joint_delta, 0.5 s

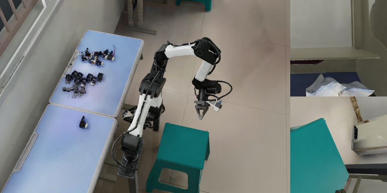R joints 165 147 46 46 57 -16, -299 -84 25, -8 89 -44, 36 44 82, 0. L joints -98 149 61 -17 -68 76, 115 10 28, 93 -3 -37, 5 100 2, 52. Camera -240 968 1605, 15 -57 -81, -97 -25 0

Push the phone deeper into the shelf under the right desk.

R499500496514497497500 L521496483517417502497
